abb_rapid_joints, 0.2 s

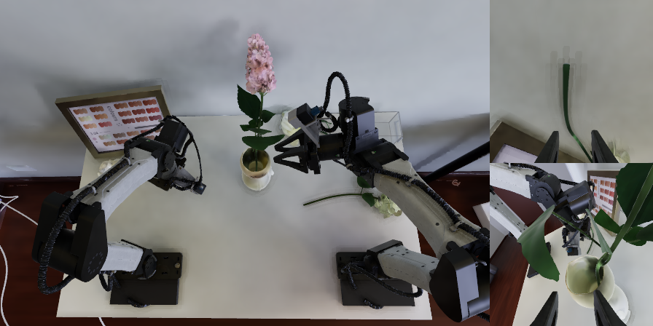R joints 21 78 49 -10 -65 -8, 246 -52 234, -1 96 -27, 89 -12 -45, 35. L joints -20 90 50 -48 -12 98, 253 256 46, 11 18 -98, -89 46 -2, 31. Camera -4 -2 910, 32 4 -95, 0 -100 -4
T_ROB_R: MoveAbsJ [20.9,77.5,49.4,-10.5,-64.7,-7.7], vmax, fine, tool0;
T_ROB_R: g_MoveTo 35.3;
T_ROB_L: MoveAbsJ [-19.6,89.6,50.0,-47.7,-12.0,98.0], vmax, fine, tool0;
T_ROB_L: g_MoveTo 31.1;

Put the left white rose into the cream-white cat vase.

T_ROB_R: g_MoveTo 36.1;
T_ROB_L: MoveAbsJ [-10.7,86.7,57.0,-57.8,-6.4,96.6], vmax, fine, tool0;
T_ROB_L: g_MoveTo 32.2;
